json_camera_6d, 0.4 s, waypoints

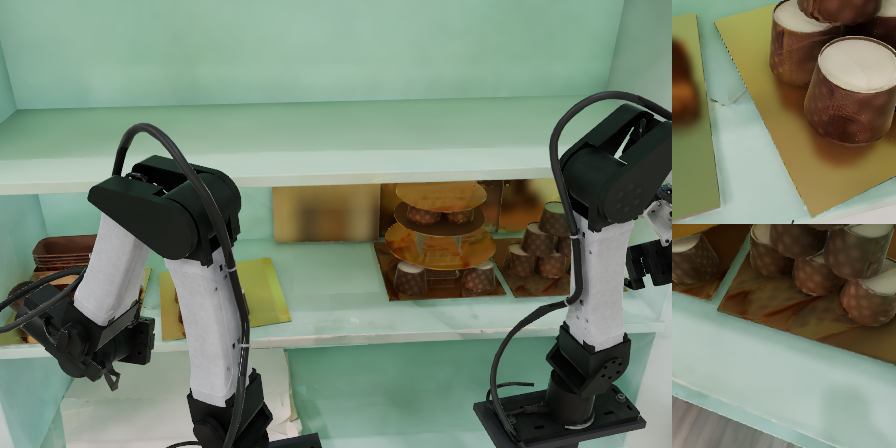R 473 68 1005, -33 20 92, 91 -18 36, 91. L -311 167 1011, 14 -3 99, 99 10 -14, 0. Camera 680, 0 -88 -48
{"right": {"position": [0.473, 0.068, 1.005], "rotation": [-0.243, -0.962, 0.125, 0.914, -0.184, 0.362], "gripper": 0.091}, "left": {"position": [-0.311, 0.167, 1.011], "rotation": [0.096, -0.994, -0.044, 0.985, 0.101, -0.139], "gripper": 0.000}}

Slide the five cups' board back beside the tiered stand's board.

{"right": {"position": [0.473, 0.068, 1.006], "rotation": [-0.242, -0.962, 0.124, 0.914, -0.183, 0.363], "gripper": 0.092}, "left": {"position": [-0.324, 0.156, 1.059], "rotation": [0.063, -0.997, -0.033, 0.986, 0.068, -0.151], "gripper": 0.000}}
